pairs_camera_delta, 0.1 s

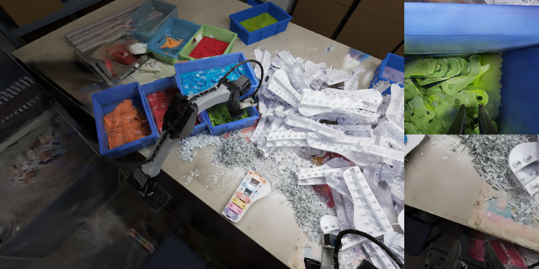R 329 385 559, 10 13 99, 96 24 -13, 29. L 182 -92 942, 36 39 85, 28 82 -50, 17. Camera 823, 0 -50 -87

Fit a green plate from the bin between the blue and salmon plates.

R: position x=+0 y=+0 z=+0 grip=-1 | L: position x=+2 y=-11 z=-4 rotation rx=+1.6 ry=+0.0 rz=-2.7 grip=-1
